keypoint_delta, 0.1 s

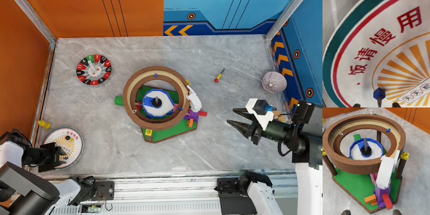R 230 563 186, -76 42 49, 53 -1 85, 38. L -399 804 83, 25 97 4, -16 0 99, 29. Camera 837, 0 93 36, 100 0 0

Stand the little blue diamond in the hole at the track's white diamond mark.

R500500500502500504498500496 L499502502500499499499500507
